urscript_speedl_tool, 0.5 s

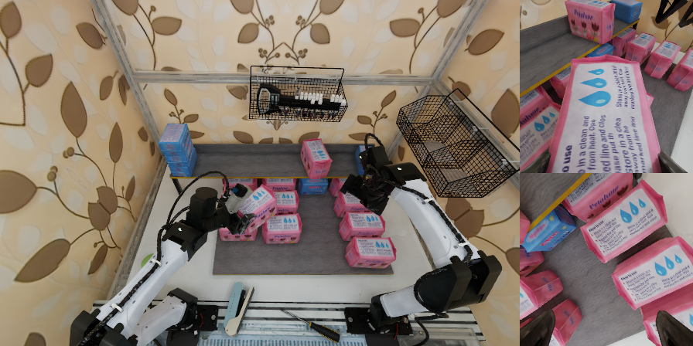R 332 663 442, 2 94 35, 81 19 -55, 92. L -36 650 393, 71 45 54, 62 -4 -79, 69. Camera 882, 0 77 64, 100 0 0

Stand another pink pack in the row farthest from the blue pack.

speedl(in_tool([0.017, -0.041, 0.001, 0.07, 0.08, -0.21]), a=5) # right
rq_move(1) # right
speedl(in_tool([-0.079, 0.053, -0.073, -0.42, 0.02, 0.21]), a=5) # left
rq_move(184) # left
